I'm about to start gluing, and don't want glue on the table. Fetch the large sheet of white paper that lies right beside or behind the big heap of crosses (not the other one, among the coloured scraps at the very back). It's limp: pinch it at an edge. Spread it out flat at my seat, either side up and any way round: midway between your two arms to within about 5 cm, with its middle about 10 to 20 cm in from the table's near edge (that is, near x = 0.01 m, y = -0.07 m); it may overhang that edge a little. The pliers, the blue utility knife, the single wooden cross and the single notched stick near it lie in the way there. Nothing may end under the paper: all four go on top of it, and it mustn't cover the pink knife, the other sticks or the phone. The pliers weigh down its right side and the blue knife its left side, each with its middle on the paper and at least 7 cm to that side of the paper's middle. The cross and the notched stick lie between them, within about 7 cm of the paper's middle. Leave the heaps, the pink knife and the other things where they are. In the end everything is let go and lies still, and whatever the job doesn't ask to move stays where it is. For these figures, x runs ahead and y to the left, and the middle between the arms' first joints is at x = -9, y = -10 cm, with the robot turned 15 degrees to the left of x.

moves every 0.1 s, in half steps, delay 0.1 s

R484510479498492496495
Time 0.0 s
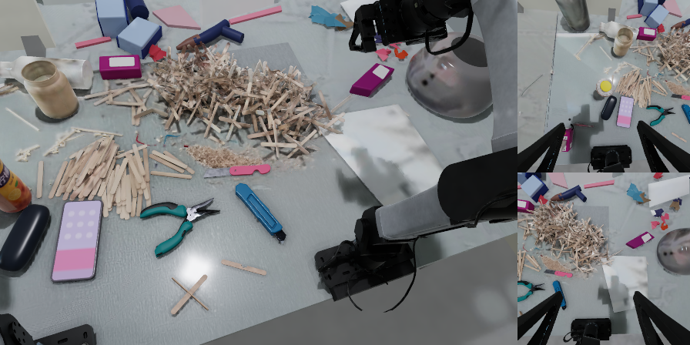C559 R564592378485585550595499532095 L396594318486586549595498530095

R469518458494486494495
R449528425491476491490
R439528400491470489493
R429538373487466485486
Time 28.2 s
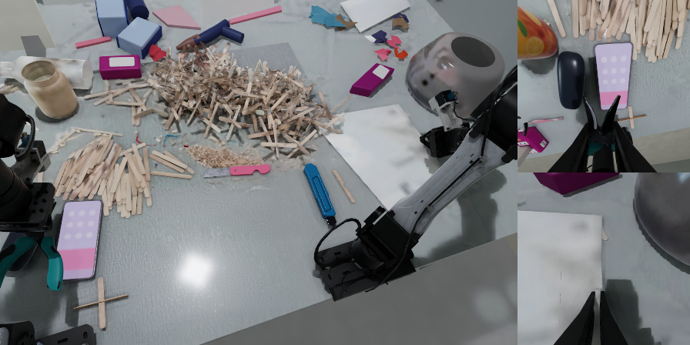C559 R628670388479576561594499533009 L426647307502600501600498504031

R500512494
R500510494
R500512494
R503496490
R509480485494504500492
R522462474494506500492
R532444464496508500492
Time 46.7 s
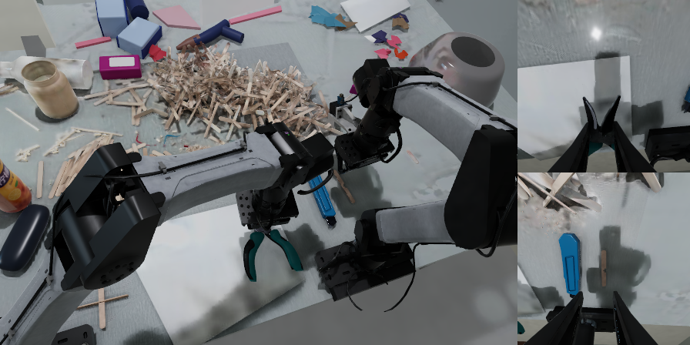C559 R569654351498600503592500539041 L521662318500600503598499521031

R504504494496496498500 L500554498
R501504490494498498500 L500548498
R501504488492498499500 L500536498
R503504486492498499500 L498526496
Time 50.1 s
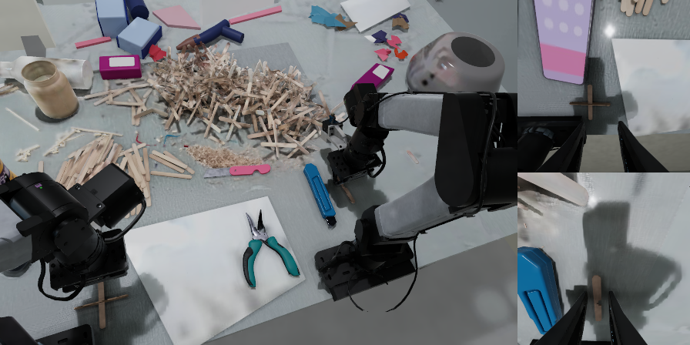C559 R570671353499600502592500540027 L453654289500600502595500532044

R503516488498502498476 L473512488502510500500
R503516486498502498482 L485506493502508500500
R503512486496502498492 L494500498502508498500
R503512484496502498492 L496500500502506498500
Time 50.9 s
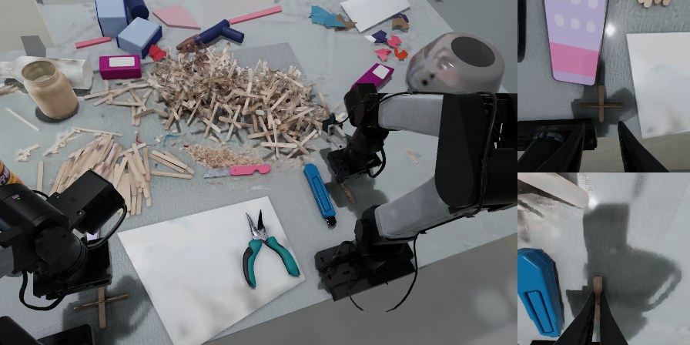C559 R570671353499600503592500540009 L449656287500600502596499528044

R503512484
R503512484
R503512484
R505512484
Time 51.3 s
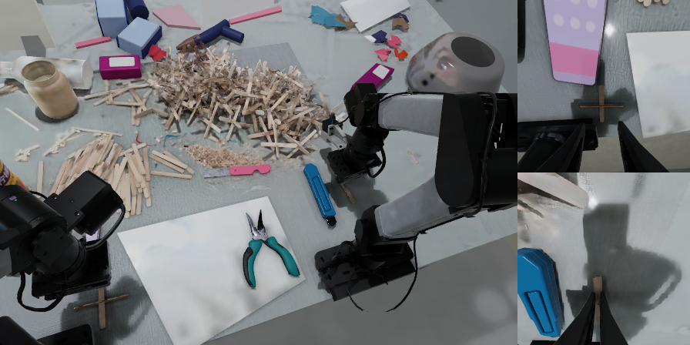C559 R570671353499600503592500540009 L449656286501600502596499527044

R505512484
R503512484
R503512484
R503486484 L500522500
R505462484 L500544500
R495424484 L498560500
R485390487 L503564508
R446382470500500500492 L507556514
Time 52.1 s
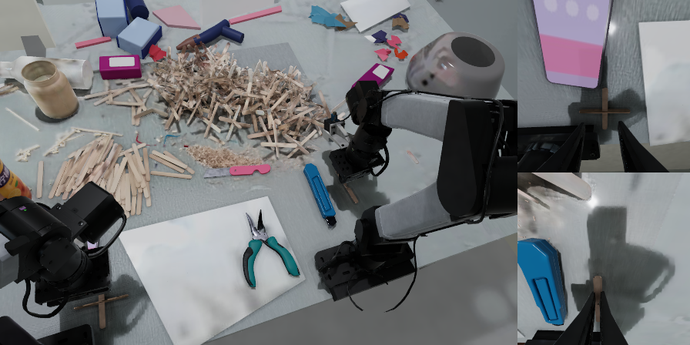C559 R570666352500600502592499540009 L447663285499600500596501527044

R413394438496498500492 L509550515506500498500
R383434406490500501492 L509536517508502497500
R376464396488510499492 L509526515506502498500
R371482401492516499492 L507518514
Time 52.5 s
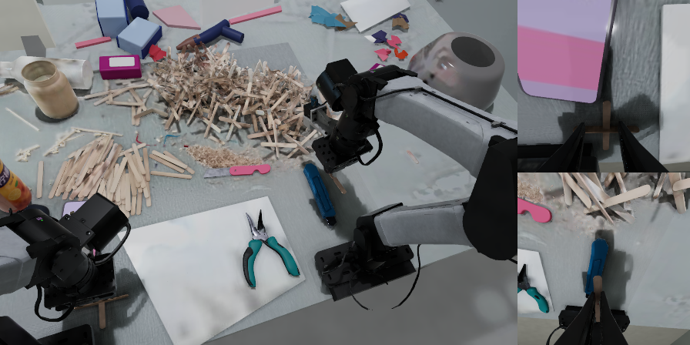C559 R554652346499600505587498550009 L447671285500600501596500527044

R365486411496522500492 L505514510
R358486422498526502492 L502514504
R354488426500526504492 L500516502
R349492430500526506492 L500512502500500502494
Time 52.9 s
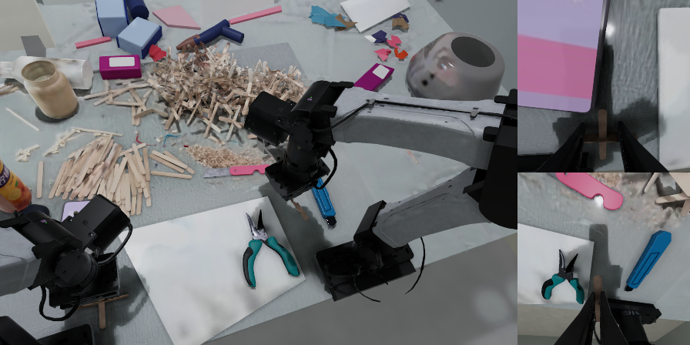C559 R532652330502600502585497553009 L448672286501600502596498527044

R349496428501522508492 L498512500498500502494
R369518439501520508492 L500512500500500502487
R390540448501516508492 L500514500498500500489
R429556467500514506492 L500514498498500500483
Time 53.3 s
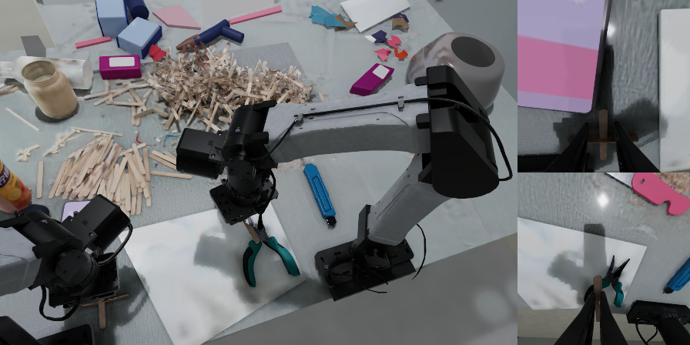C559 R510654319503600502586497550009 L448672286500600503596499527032

R451560481500512506492 L500514498498500500488
R465550492501510510492 L500514498498502502476
R482548495501506508492 L500508496498502502482
R490540495 L500508496498502502493
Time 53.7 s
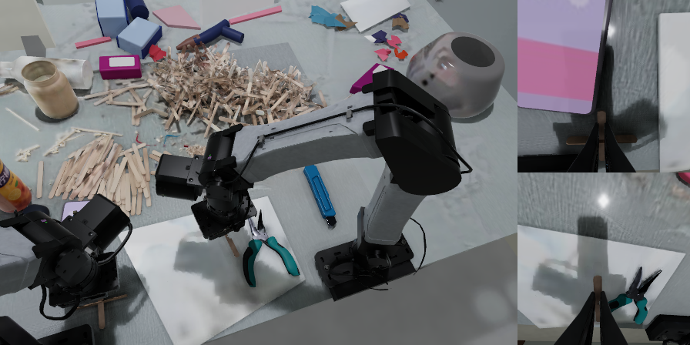C559 R503664316502600502589497546009 L448672287500600503596499527009

R492532495 L500508496498500500492
R492520495 L500508496498500500492
R496512494 L502508496
R498506494 L500508496
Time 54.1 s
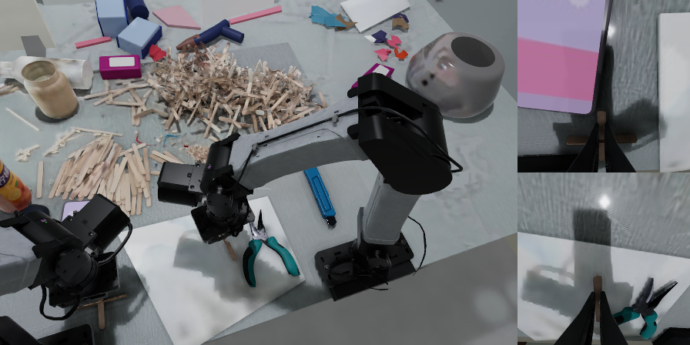C559 R502668316500600503589499546009 L448672287500600503596499527009

R500506494 L500508496
R504506494 L500508496
R506506494 L500508496
R506504494 L500508496
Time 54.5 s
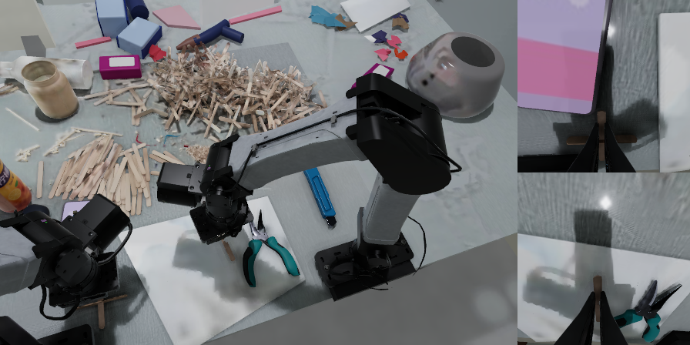C559 R502669316499600503589500546009 L448672287500600503596499527009

R504504496 L500508496
R502502498498500498522 L500508496
R500500500498500498522 L500508496
R500500500500500500517 L500508496
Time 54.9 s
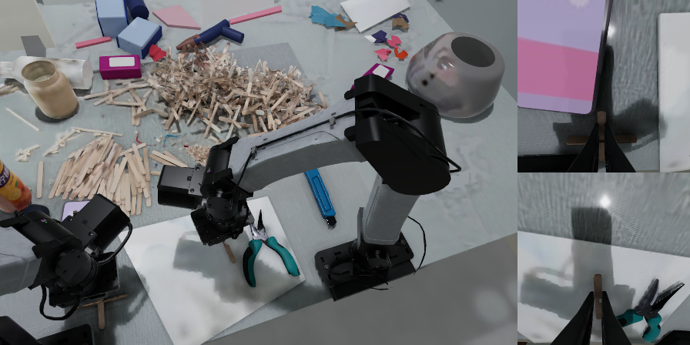C559 R502670315500600502589499545021 L448672287500600503596499527009

L500508496
L500508496
L500508496
L500508496
L500508496
L500508496
L500508496
L500508496
L500508496
L500508496
L500508496
L500508496
R500468502 L500484496
R502440502 L502462496498502500492
R519402513500504500507 L514426501498516500493
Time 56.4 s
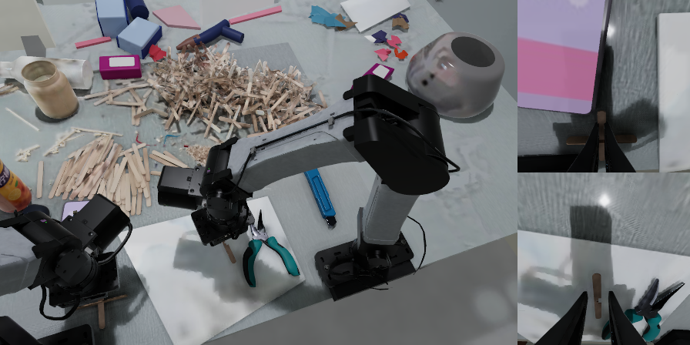C559 R503669315501600502589498545029 L448672287501600503596499527009

R534376524500508502507 L526396506498530502493
R588392548500512500513 L563396514496544502493
R637422567500516496509 L593412513494554506493
R676464578497514490514 L620450518491560509493
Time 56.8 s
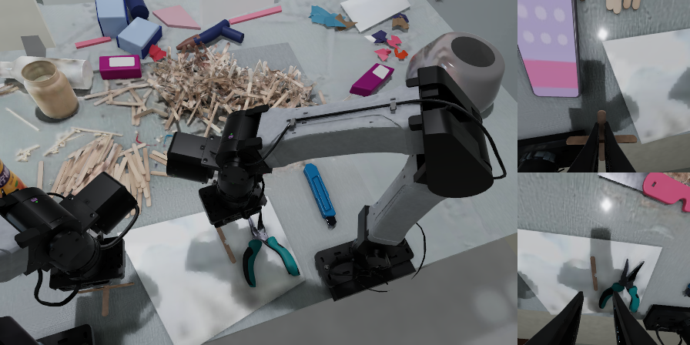C559 R508652320495600503592503540042 L456657291504600506599495513009

R690492577497510486509 L636478524493560509493
R673510568495504488506 L643496532496558506493
R651514560495498492500 L647502538498558502493
R620520548496492496500 L633518539500554500493
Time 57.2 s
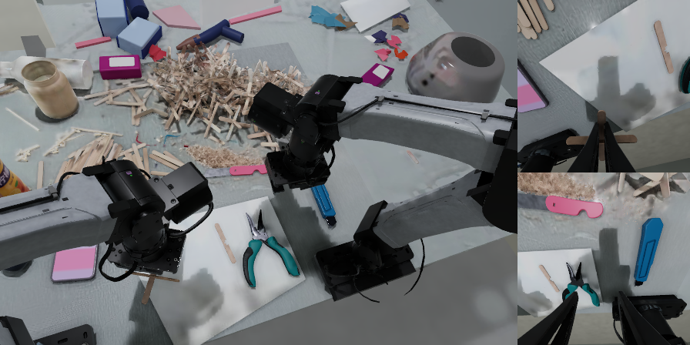C559 R537649335499600503597501524054 L478654295501600501598499481009

R597524539498488496500 L619534536502550498493
R568524527498484498500 L580554520502538500493
R546520523500482500500 L553562512502526500493
R521512517502482502500 L531558508502516498493
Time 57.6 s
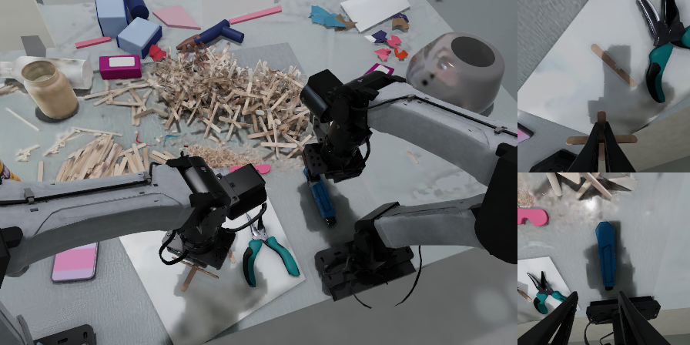C559 R553653341501600501598499520054 L494660299501600500592500460009

R507506512502484502500 L521556507502508498492
R500504506502488502500 L512548501502506500493
R498502504502492502500 L510542499
R498502504 L510528499
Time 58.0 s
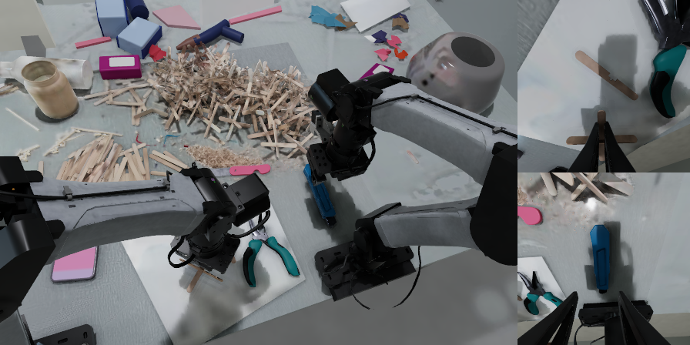C559 R555654342501600501597499525054 L496667300501600501590499457009

L508520499
L508516497
L504516496
L502516494
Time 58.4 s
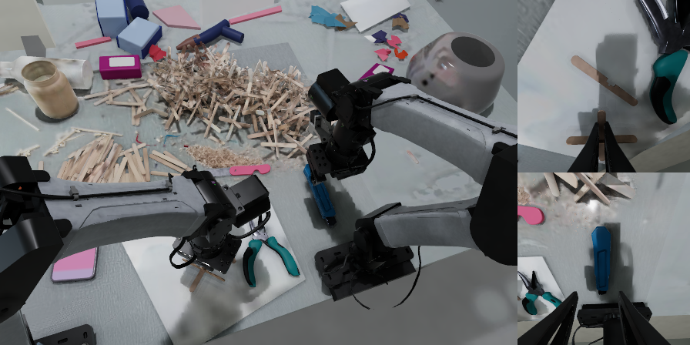C559 R555654343500600502596499527054 L497668301503600502590498457009

L500516494
L500514494
L500508498
L500504500500500500522
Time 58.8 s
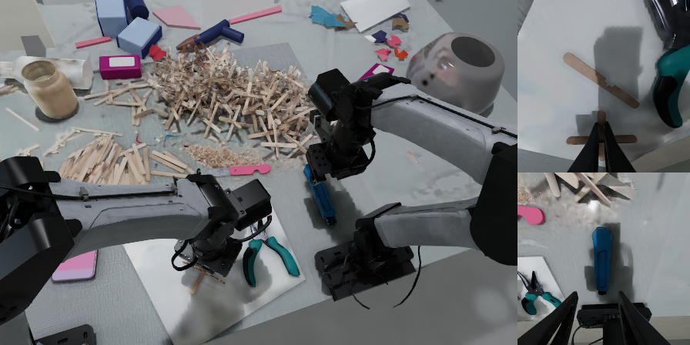C559 R555654343500600502596499528054 L497670300502600501589499455009

L500500502500500500522
L498500502500500500517
hold
hold
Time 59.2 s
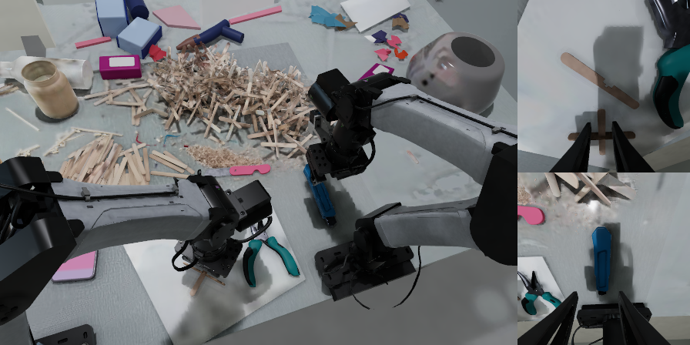C559 R555654343500600502596499528054 L497671300502600501589499455029

hold
R504522496 L500472500
R506544496 L500446500
R508560493 L492406501
R502562502502502502500 L488372505
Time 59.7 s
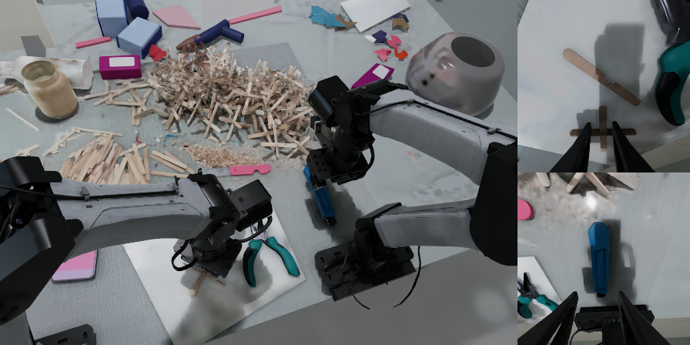C559 R556658341501600501596499527054 L497669299500600499589500455029

R499556508 L448360506506492496500
R495552512 L404364505508484497500
R493538515 L352398504506476500500
R491528515 L326430500506474504500
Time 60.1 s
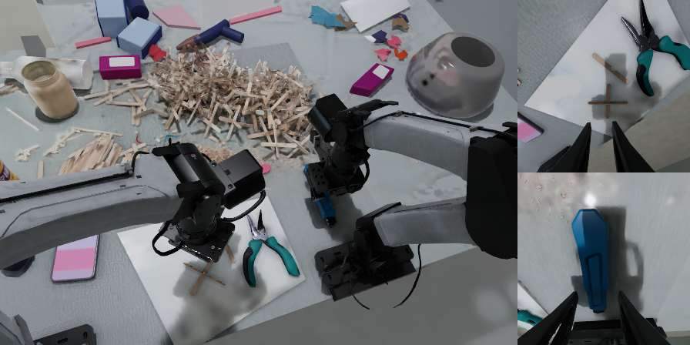C559 R558667340501600500597499526054 L491650302505600504591497459029

R493518513 L317456497504476504500
R495516508 L325462498506478504500
R496512504 L334462502508480499500
R498508502 L338462501510482499500
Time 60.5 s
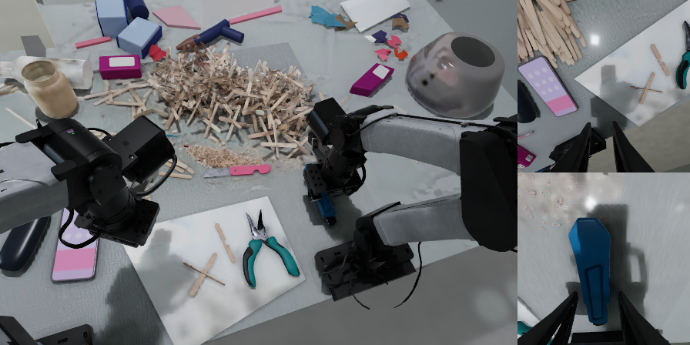C559 R557670341500600502597499526054 L462642304503600508597499476029

R498506502498498500494 L354466498508488499500
R498504500498498500494 L369470495506492500500
R498506498498498500489 L397476495504498500500
R498504498498498500492 L415478494504500498500
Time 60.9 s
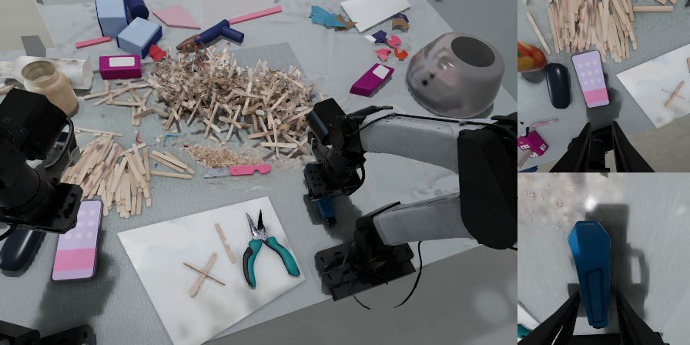C559 R557670342500600503597499526047 L437638306501599513600500492029

R500504498498498500489 L442480496506504498500
R500504498498498500492 L460478499508506495500
R500502500498500500488 L484480501508508495500
R500502500500500500492 L498480504508506493500
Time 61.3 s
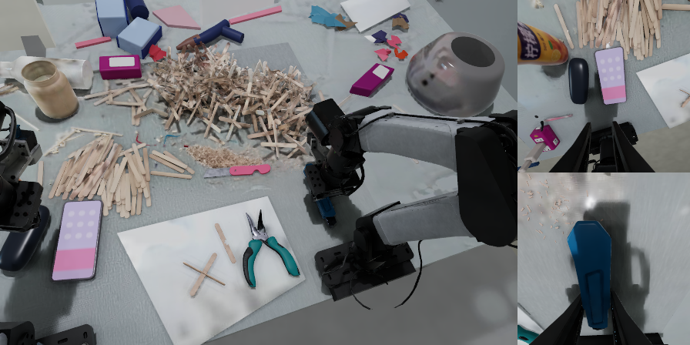C559 R557671341500600502596499527033 L425637305500599512600501494029

R500502500500500500480 L506480506510506493500
R500502500500500500483 L506480506510502493500
R500502500500500500484 L507480508510500495500
R500502500500500500484 L507480508510500495500
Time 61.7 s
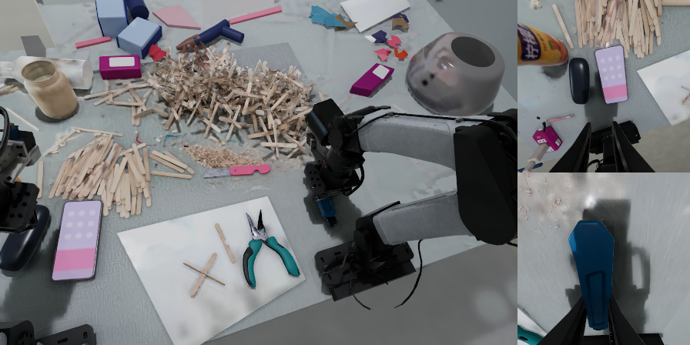C559 R557671341500600502596499527027 L425637304501599512600500492029

R500502500500500500484 L504482506508500495500
L504488504506500498500
L502496502
hold
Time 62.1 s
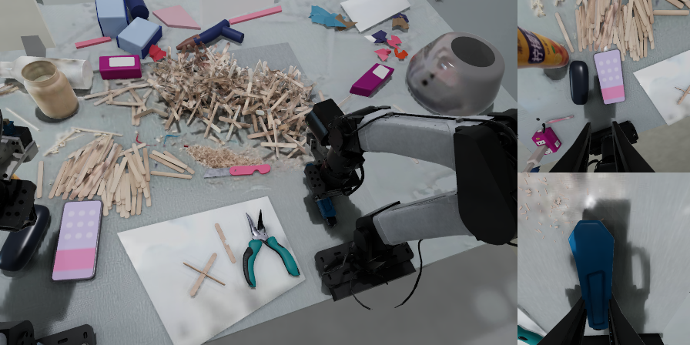C559 R557671341500600502596499527027 L425635305503599515600499492029

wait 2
R502476498
R502450498
R490412495
R477378494502496500490
R438376470502494500490
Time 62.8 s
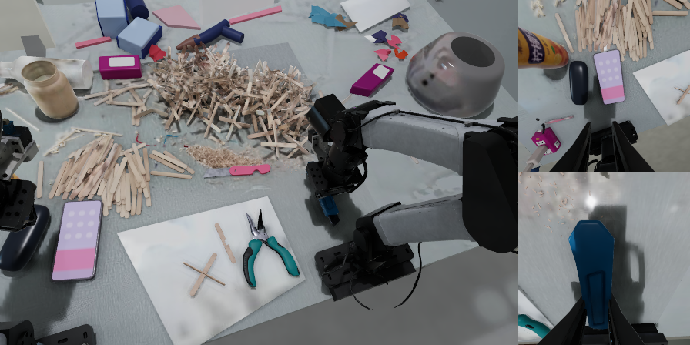C559 R556665341500600502596499528027 L425635305503599515600499492029

R410392440498494498490
R386432412494498496490
R377460408494508494490
R368478413496514496490
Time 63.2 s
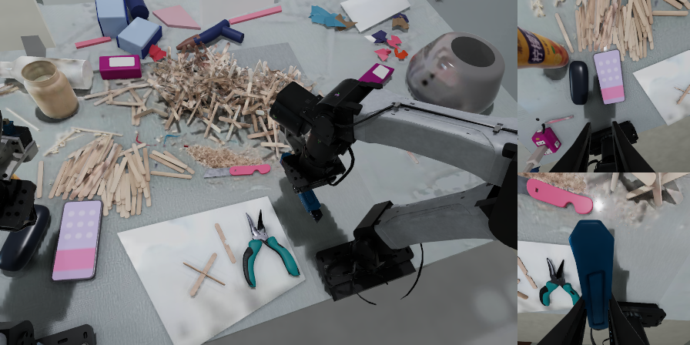C559 R539651333499600503591500541027 L425635305503599515600499492029

R358482420500516498490
R346478427502516504490
R338478427505514508490
R336478425503512510490
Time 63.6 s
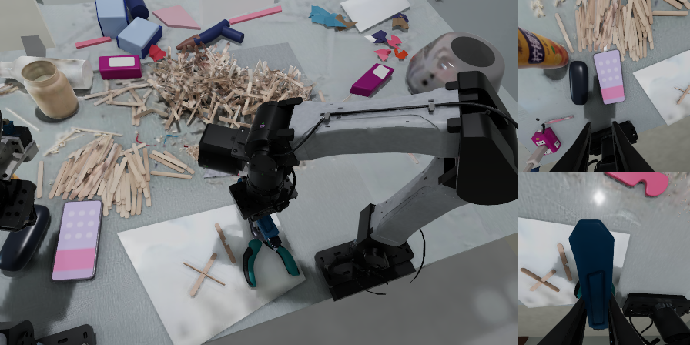C559 R517652319504600501590496544027 L425635305503599515600499492029

R338480423503508508490
R342484423503506508490
R350490422502504504490
R383516434502502502490
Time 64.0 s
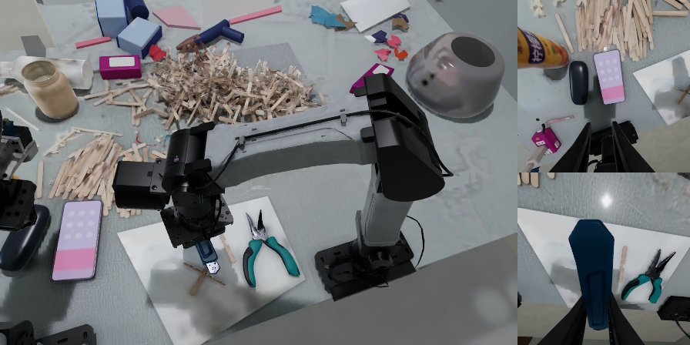C559 R489652306500600502589499545027 L425634305503599515600499492029

R408538446502502498490
R452556469
R467558482
R481546491
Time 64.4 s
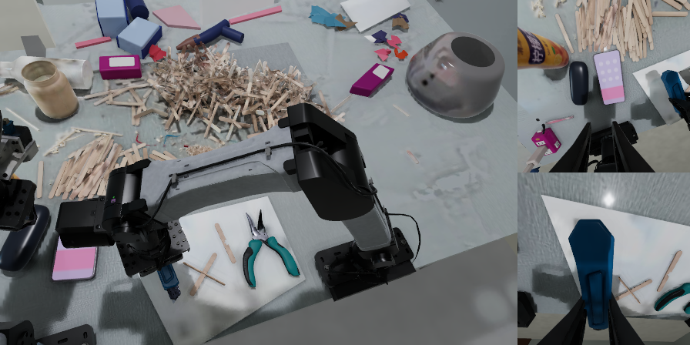C559 R475661298502600502589497546027 L425634305503599515600499492029

R485540493500502506490
R491532493
R492526495
R489514493
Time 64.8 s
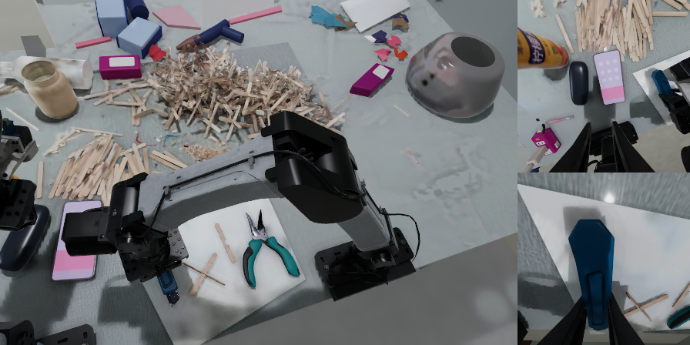C559 R475668298501600502589498545027 L425634305503599515600499492029

R492506495
R496502494
R498502494
R500502494
